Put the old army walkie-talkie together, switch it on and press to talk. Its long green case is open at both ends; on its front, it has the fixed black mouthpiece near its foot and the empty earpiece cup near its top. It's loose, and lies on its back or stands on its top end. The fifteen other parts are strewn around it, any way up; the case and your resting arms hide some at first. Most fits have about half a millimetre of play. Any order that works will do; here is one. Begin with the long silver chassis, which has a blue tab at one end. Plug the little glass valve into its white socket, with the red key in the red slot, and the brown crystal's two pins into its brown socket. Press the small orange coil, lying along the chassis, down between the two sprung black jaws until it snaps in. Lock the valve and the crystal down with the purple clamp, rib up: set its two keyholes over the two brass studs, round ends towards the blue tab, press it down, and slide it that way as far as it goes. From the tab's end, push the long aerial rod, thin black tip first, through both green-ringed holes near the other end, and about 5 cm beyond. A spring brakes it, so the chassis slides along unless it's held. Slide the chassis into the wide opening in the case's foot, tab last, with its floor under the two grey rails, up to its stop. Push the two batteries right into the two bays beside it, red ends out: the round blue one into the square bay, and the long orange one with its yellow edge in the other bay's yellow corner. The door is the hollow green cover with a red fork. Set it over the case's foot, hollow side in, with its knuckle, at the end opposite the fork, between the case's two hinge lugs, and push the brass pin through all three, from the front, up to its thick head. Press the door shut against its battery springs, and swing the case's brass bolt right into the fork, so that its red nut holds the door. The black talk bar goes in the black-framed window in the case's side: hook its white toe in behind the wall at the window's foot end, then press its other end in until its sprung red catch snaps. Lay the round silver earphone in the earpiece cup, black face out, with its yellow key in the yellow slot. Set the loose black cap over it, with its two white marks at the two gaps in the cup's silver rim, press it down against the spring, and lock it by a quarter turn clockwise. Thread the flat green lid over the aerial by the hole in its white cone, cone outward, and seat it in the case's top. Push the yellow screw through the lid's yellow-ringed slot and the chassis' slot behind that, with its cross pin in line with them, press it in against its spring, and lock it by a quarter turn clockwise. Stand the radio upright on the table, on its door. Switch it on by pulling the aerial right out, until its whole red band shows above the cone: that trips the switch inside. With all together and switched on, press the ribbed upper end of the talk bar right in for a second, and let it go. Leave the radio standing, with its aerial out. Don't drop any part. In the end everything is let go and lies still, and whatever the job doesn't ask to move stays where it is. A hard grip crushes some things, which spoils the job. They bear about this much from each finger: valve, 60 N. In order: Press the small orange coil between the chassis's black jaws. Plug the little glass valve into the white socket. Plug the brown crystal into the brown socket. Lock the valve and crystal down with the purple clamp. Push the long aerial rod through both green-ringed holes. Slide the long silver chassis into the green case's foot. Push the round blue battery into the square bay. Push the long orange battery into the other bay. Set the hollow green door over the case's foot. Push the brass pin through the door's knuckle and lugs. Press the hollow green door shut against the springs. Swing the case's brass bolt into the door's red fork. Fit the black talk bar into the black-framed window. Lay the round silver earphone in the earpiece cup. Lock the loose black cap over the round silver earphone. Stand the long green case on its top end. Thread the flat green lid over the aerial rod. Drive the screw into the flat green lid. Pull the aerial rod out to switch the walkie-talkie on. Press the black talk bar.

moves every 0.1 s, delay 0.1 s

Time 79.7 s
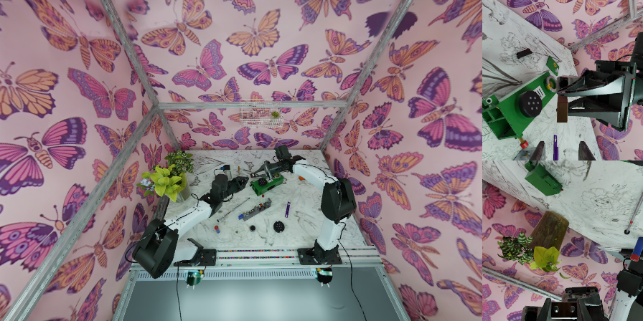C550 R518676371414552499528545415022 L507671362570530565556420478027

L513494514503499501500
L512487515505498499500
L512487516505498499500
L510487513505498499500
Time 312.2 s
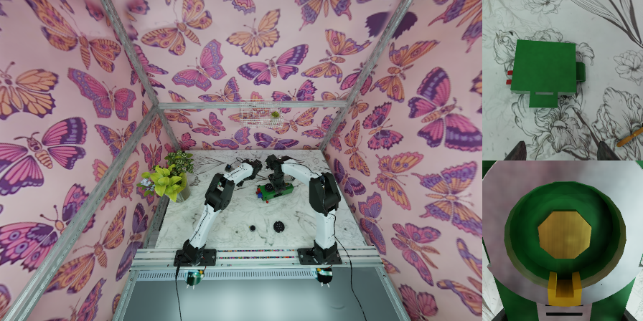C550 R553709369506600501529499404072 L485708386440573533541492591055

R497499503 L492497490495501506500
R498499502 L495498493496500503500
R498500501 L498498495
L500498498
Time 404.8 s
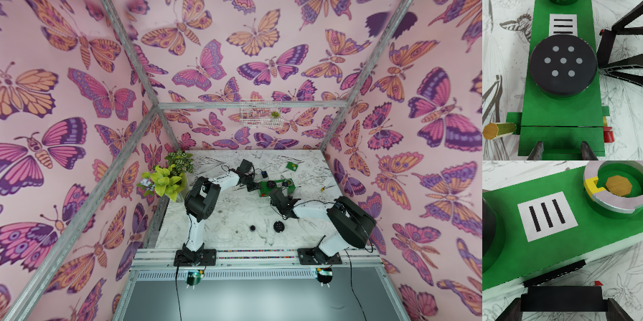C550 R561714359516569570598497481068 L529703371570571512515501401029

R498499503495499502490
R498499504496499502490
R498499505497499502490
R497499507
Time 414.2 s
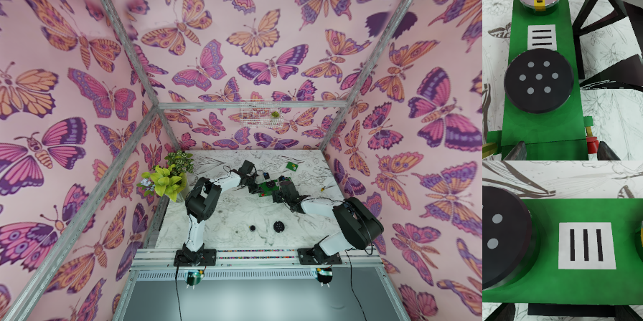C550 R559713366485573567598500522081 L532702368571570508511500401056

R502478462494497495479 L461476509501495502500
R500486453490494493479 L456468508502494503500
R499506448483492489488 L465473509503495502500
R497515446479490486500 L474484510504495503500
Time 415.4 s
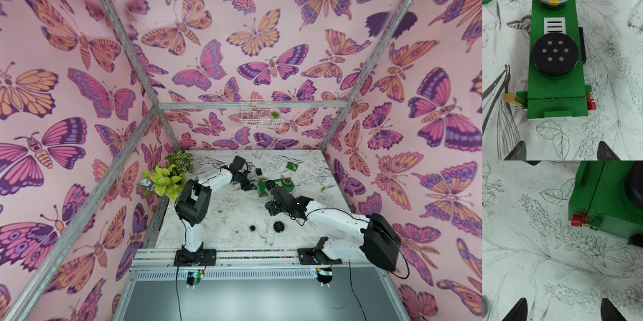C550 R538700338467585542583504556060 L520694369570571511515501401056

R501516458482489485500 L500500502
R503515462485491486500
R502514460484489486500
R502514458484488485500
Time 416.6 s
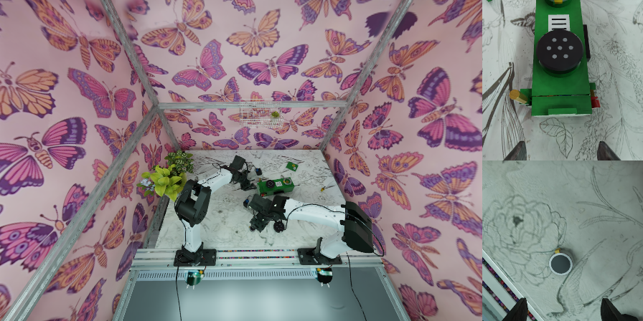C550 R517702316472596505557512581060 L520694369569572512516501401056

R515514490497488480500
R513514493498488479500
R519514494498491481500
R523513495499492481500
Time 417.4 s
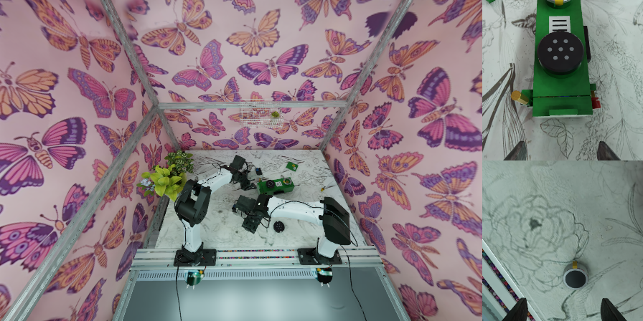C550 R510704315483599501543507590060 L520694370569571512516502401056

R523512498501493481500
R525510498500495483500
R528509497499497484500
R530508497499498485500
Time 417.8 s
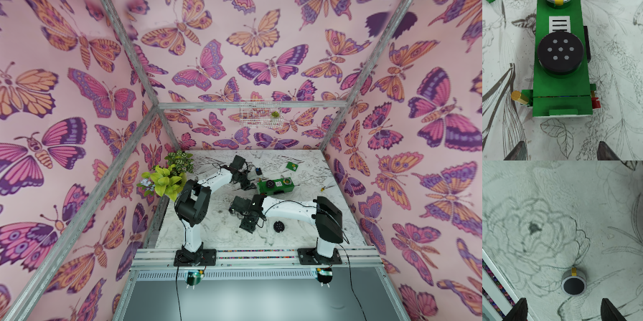C550 R509705315486599502538504592060 L520694370569571512516502401056

R529508497499498485500
R528508497499499486500
R525507497499499487500
R521505497499500490500
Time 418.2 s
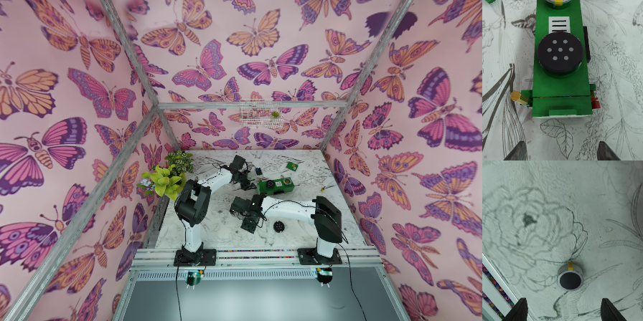C550 R511706315492600502537501593060 L520694370569571512516501401056

R516503497499500493500
R511502497499500495500
R507502498499500497500
R504501498
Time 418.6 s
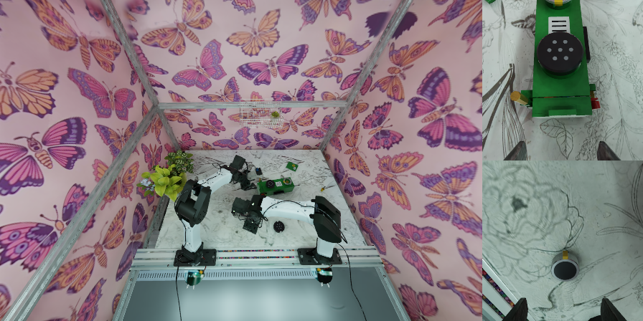C550 R515707315498600502537499593060 L520694370569571512516501401056

R502501499
hold
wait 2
R500511500499499501500
R500520501499498501500
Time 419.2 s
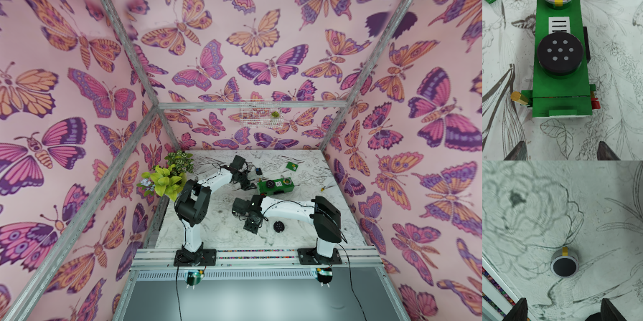C550 R516707315499600501537499593060 L520694370569571512516502401056

R499520501
R495518502499498502500
R493515503500498503500
R493514503500498503500
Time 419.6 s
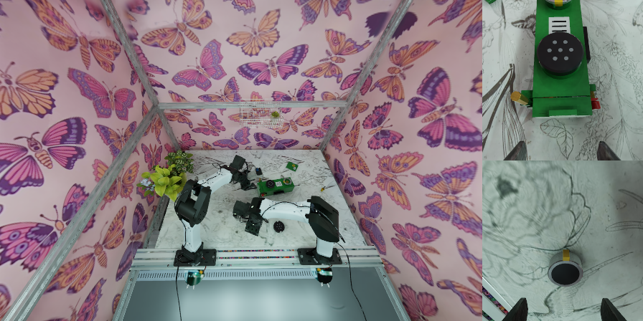C550 R517713314501600501534499594060 L520694370569571512516502401056

R495512503
R495511503
R495510503
R496510503
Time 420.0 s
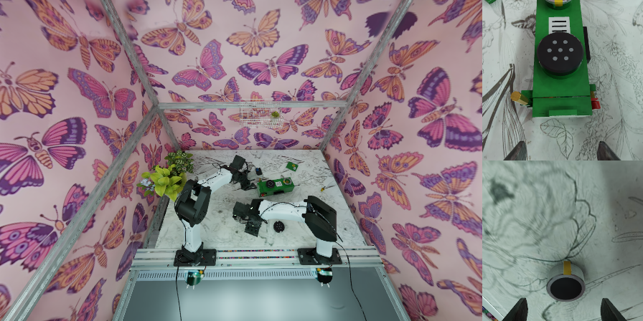C550 R516717314500600501533499595060 L520694370569571512516502401056

R497511502
R497509502
R497506502
R496503503
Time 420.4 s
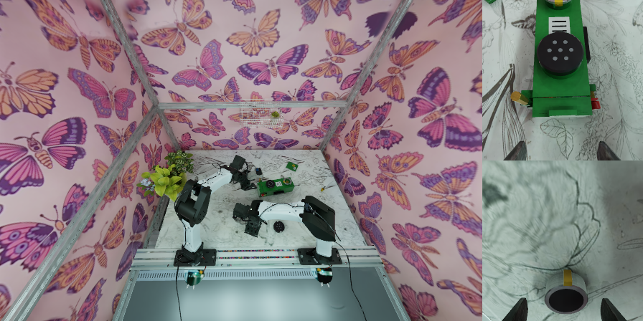C550 R516719314500600501532499595060 L520694370569571512516502401056

R497502502
R497502502
R498502501
R499502500
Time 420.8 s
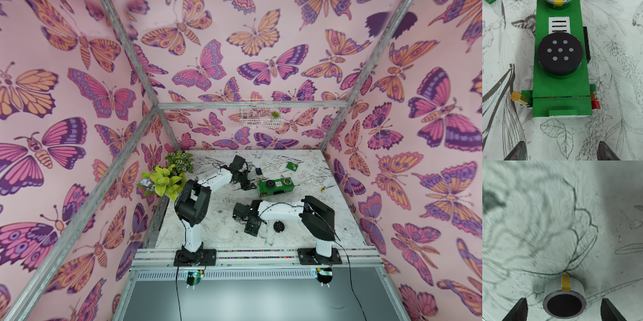C550 R516720315499600501533499594060 L520694370569571512516502401056

hold
hold
hold
hold
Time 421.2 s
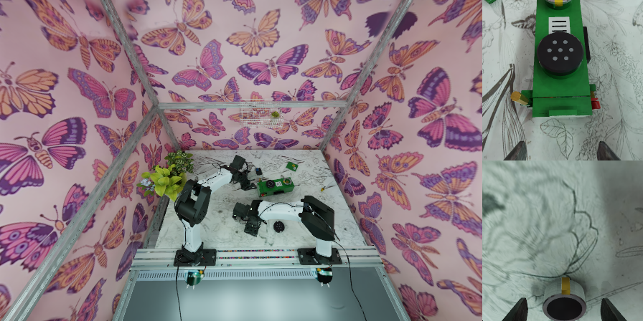C550 R516720315499600501533500594060 L520694370569571512516502401056

R500500500500500500460
R500500500500500500460
R500500500500500500460
R500500500500500500467
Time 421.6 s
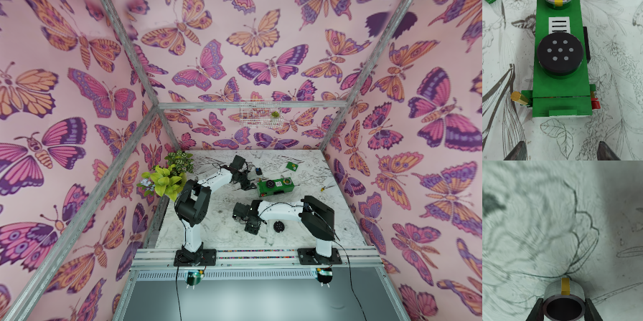C550 R516720315499600501533500594033 L520694370569571512516502401056

R500499500500500500467
R500500500500500500467
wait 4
R506484503500500503490
R511468506500500505490
R520452512501499511490
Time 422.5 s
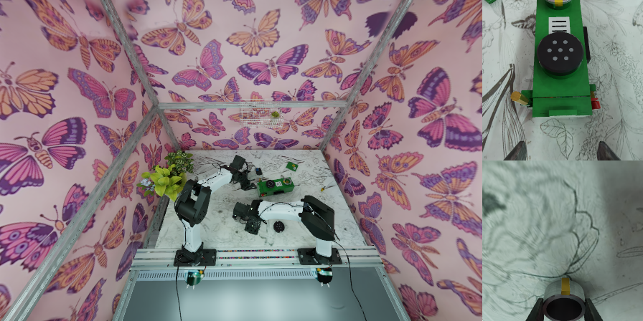C550 R517719315498600500533501594033 L520694370569571512516502401056

R524439516502498516490
R529434518501497520490
R531436518501496521490
R532440516500495520490
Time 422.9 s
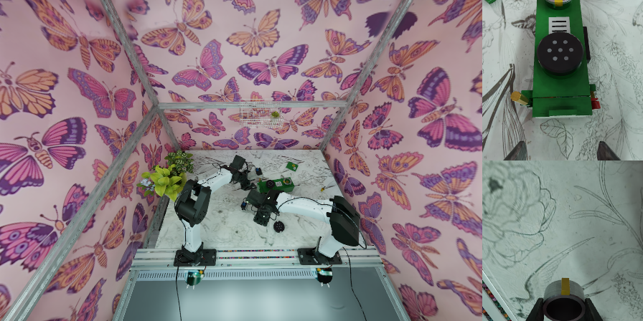C550 R525703322483598502535505594033 L520694370569571512516502401056

R532442514500493520490
R531443512499492521490
R530441512500492522490
R526443515501490520490
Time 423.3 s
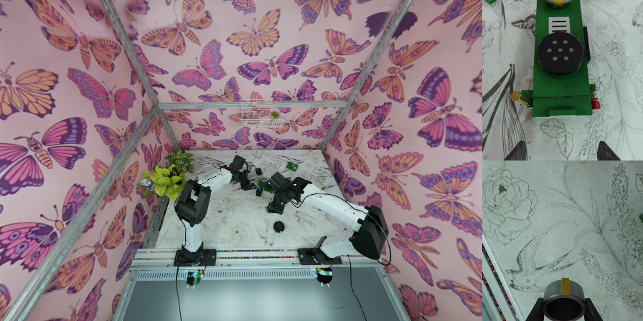C550 R539686332462593501535513593033 L520694370569571512516502401056

R523446517503487519490
R521462519503484513490
R521477520503482508490
R513489513502483504490
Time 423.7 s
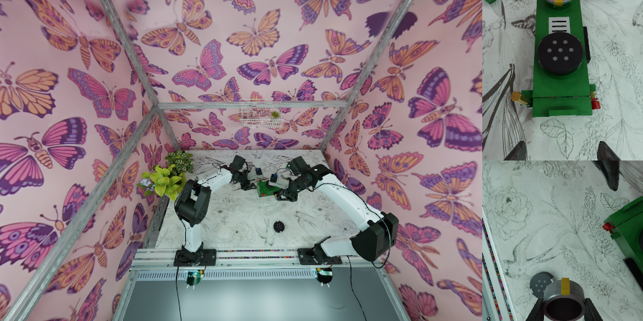C550 R549674342450587501527514595033 L520694370569571512516502401056

R512498515503483500490
R513501519505483498490
R514502524505484497490
R517507528506484495490
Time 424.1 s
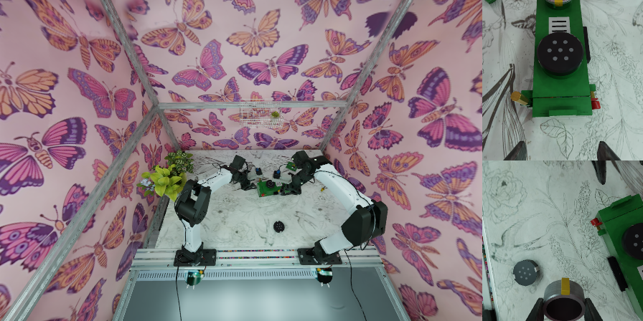C550 R553677350452588496514513598033 L520694370569571512516502401056

R518509528507484492490
R519510528507484491490
R521511530507484490490
R522512532507484490490
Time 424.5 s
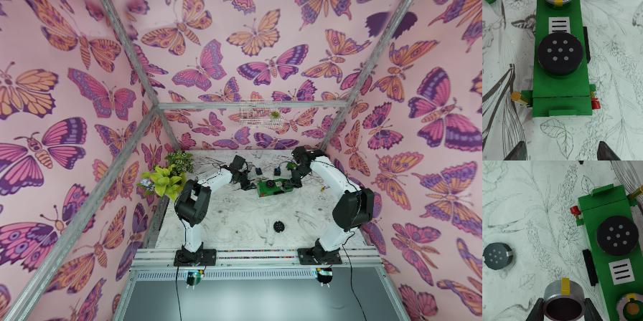C550 R558682360460591494501507600033 L520694370569571512516502401056

R523512531507485490490
R522513531507485490490
R521512529507486490490
R518511526506487491490
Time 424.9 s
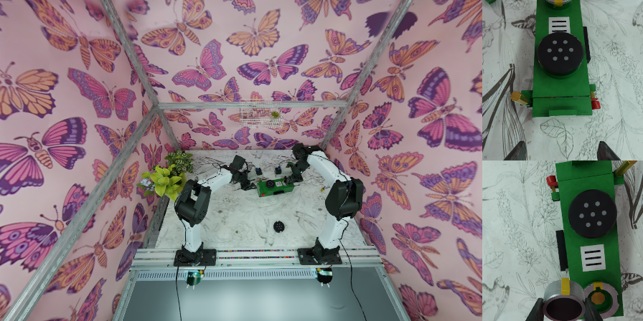C550 R564687370468594494489503599034 L520694370569571512516502401056

R513505517505490493490
R510504515504492494490
R509504513504493495490
R509505515504494496490
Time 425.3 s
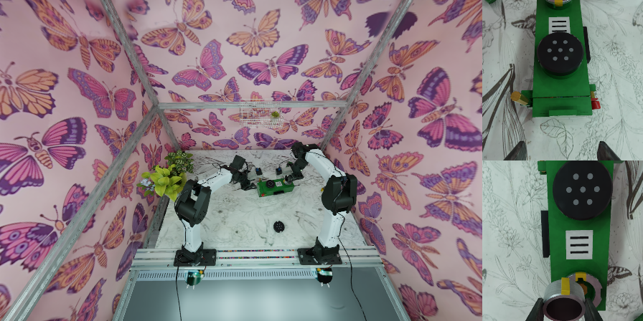C550 R568692375474596494480500598034 L520694370569571512516502401056

R508505513503495496490
R507503512503496496490
R504499509503497497490
R503499506503498498490
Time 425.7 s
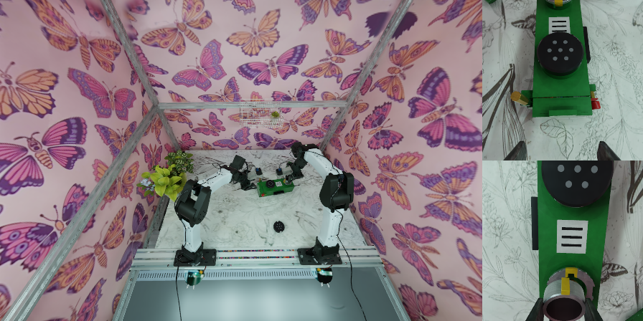C550 R570695379478597495475500597034 L520694370569571512516502401056

R502501505
R502503505
R503506503
R503507501
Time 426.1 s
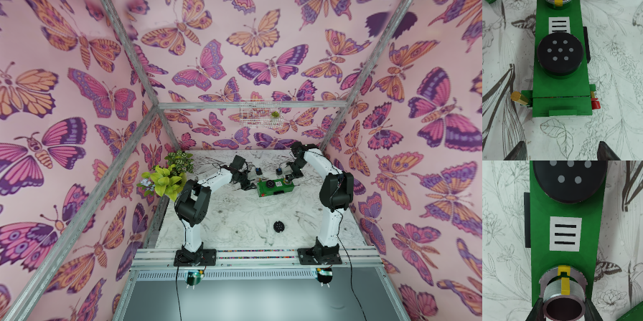C550 R570695380478598497474497596034 L520694370569571512516502401056

R502505499
R501503499
R501501499
R501501498
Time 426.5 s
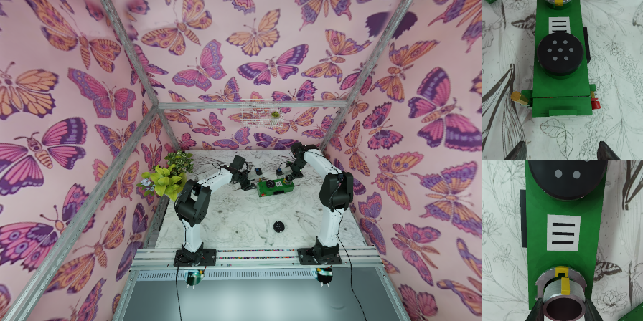C550 R570697381478598497474497596034 L520694370569571512516502401056

R501501498
R501501498
R501501498
R500500498
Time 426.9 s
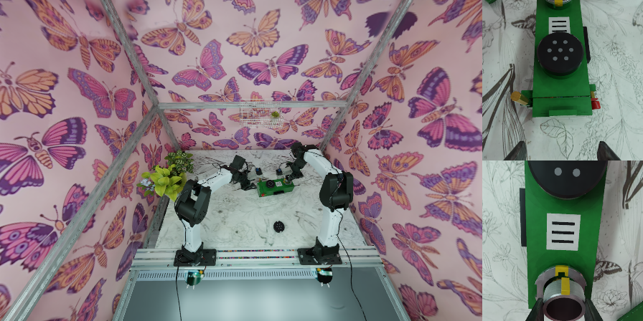C550 R570697381479598498474497596034 L520694370569571512516502401056

hold
hold
hold
hold
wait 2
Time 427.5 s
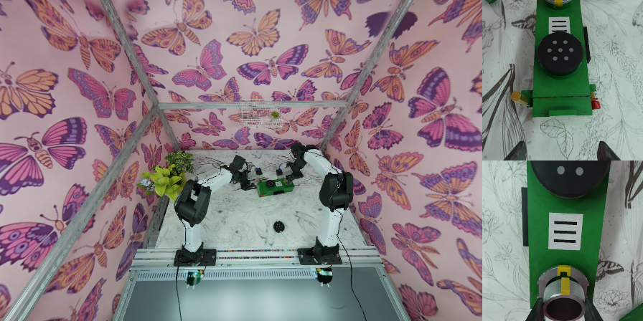C550 R571697380479598497474498596034 L520694370569571512516502401056

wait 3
R500502500500499500490
R500504499499499500490
R500507500
R500508500499498501490
R500508500
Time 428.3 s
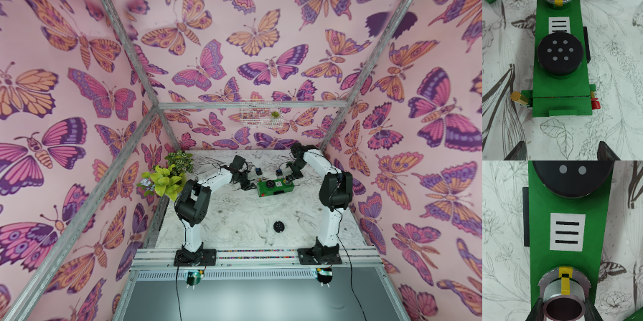C550 R571698380479598495473499596034 L520694370569571512516502401056

R500507501
R501505502
R502505503
R503505502
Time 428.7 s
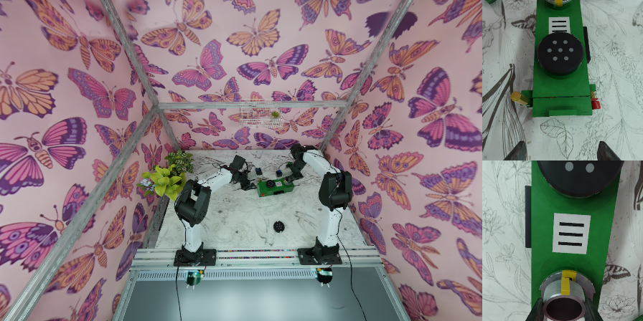C550 R571699379479598494472500596034 L520694370569571512516502401056

R504505502
R505505502
R505504501
R503504500
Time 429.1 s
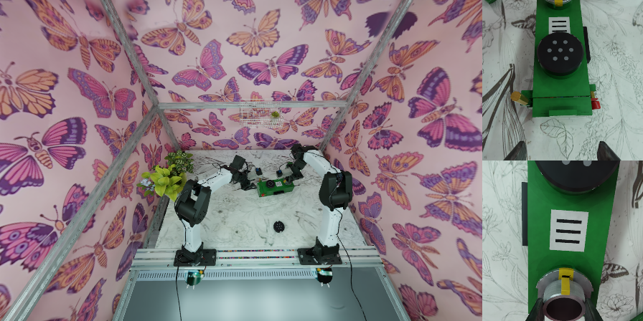C550 R572699380479598495472499596034 L520694370569571512516502401056

R502505499
R501504499
R501503499
R501502499
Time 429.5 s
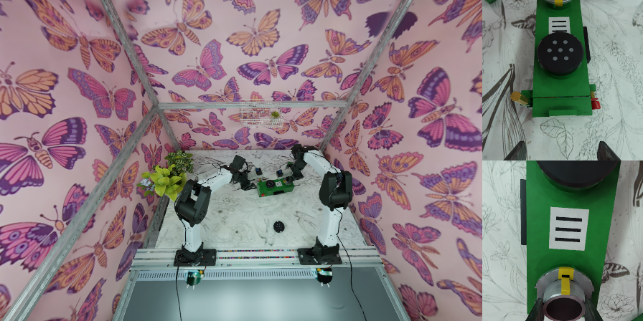C550 R572700380479598495472499596034 L520694370569571512516502401056

R501502499
R501502499
R501502499
R501502499
R501502499
R501502499
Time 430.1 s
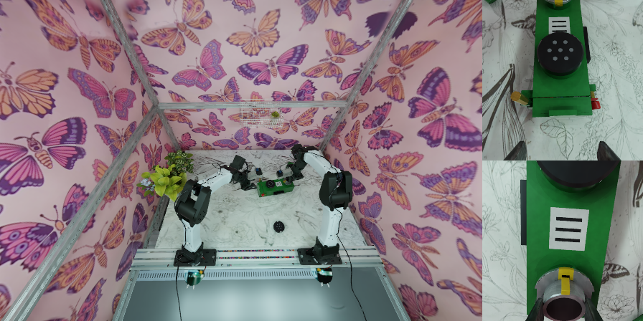C550 R572700380478597495472498596034 L520694370569571512516502401056

R501502499
R501502499
R501502499
R501502499
R500502498499500497490
R498502497499500494490
R498502498500500491490
R499502499501501489490
R498503499502501487490
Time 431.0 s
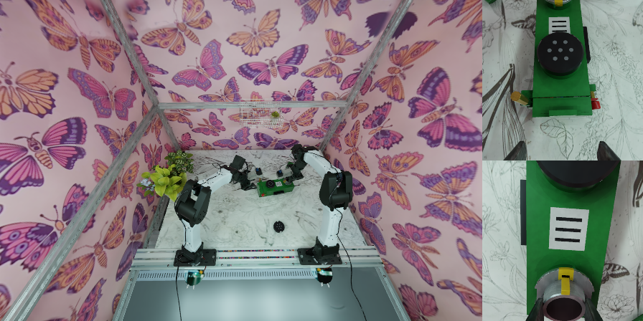C550 R572700380481598496472498596034 L520694370569571512516502401056

R498503499502502486490
R499502499502503488490
R499502499501504490490
R499500499501504492490
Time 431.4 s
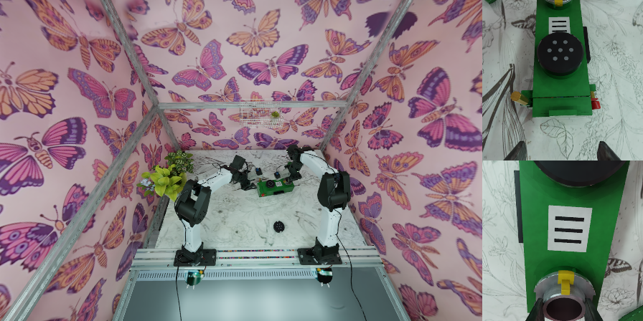C550 R572701380492600498473500596034 L520694370569571512516502401056

R499499499501503494490
R499498499500501495490
R499498499500500497490
R499498499500497497490
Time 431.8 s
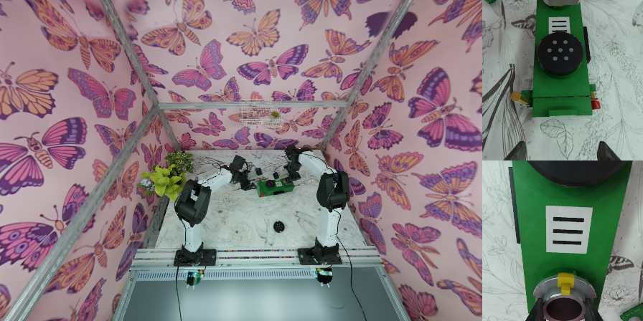C550 R572702380495600499474500597034 L520694370569571512516502401056

R498498499500495498490
R498498499500495498490
R499498499500495498490
R499498499500497499490
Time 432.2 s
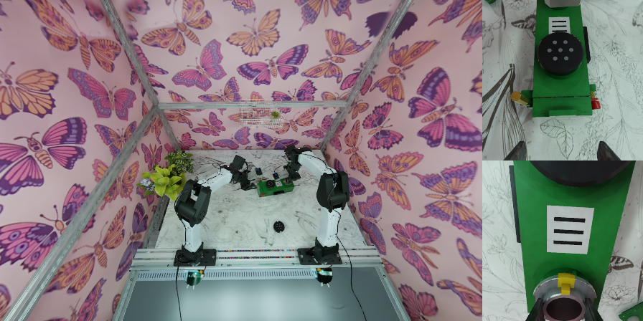C550 R571702380496600499473500596034 L520694370569571512516502401056

R498498499500500499490
R498498499
R499498499
R499498499
R499498499
R499498499
R499498499
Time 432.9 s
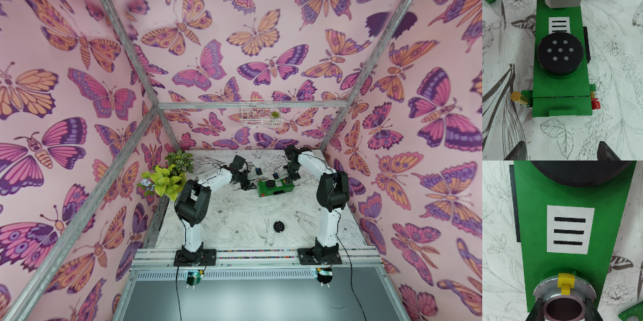C550 R571702380497600499472500596034 L520694370569571512516502401056

R499498499
R499498499
R499498499
R499498499
R499498499
R499498499
R499498499
R501499499499500501514
R503501499499499501513
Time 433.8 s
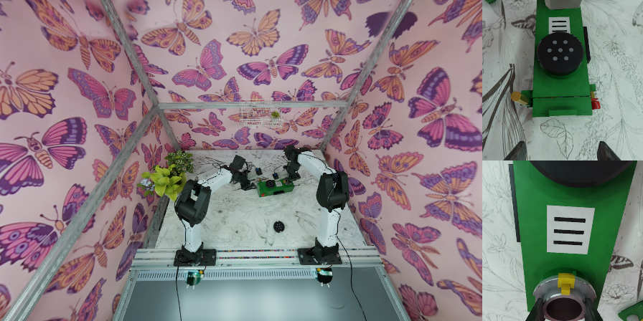C550 R571701380497600499473500596034 L520694370569571512516502401056

R503501499499499501511
R502501503
R501501504
R501501504
R501487500
R501474497503500501500
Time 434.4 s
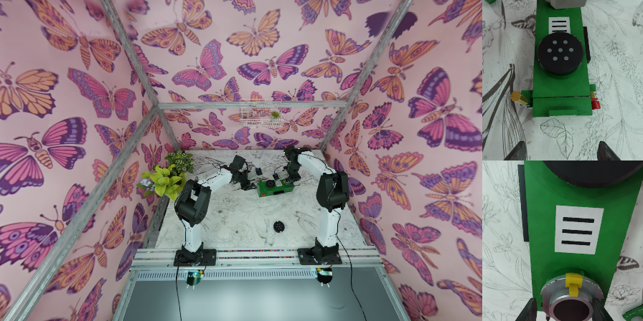C550 R572701379498600497472502596045 L520694370569571512516502401056

R502471485507502501540
R505472473511504501540
R507480464514505500520
R505488469518506500500
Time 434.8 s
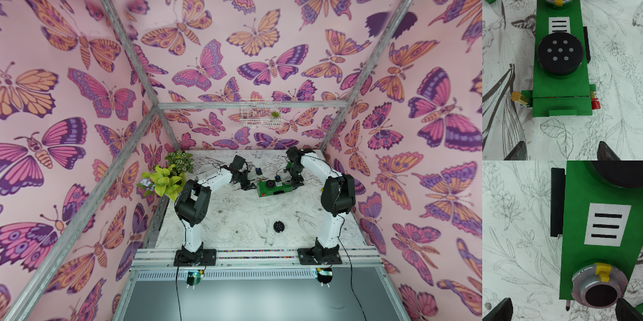C550 R574696368498600498474502597084 L520694370569571512516502401056

R502496481518506500500
R498503485517506500500
R494504486516506501500
R492505484515506501500
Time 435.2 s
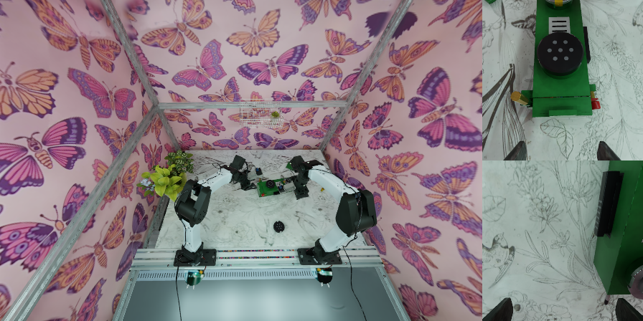C550 R575698354501600506477495597084 L520694370569571512516502401056

R487503483513505502500
R482503482510505502500
R480505482508505502500
R478506480505505503500
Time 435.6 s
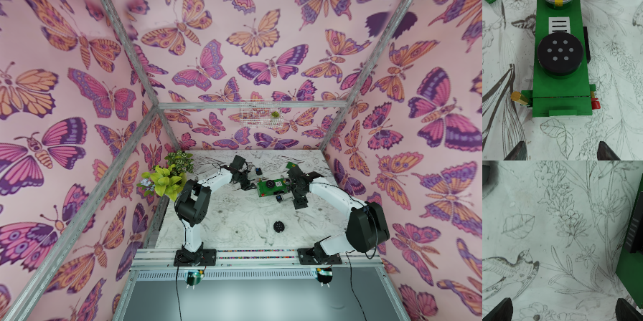C550 R571700343502600509478492597084 L520694370569571512516502401056

R477507479503506503500
R474507478502505504500
R481504488503505504500
R481504485502505504500
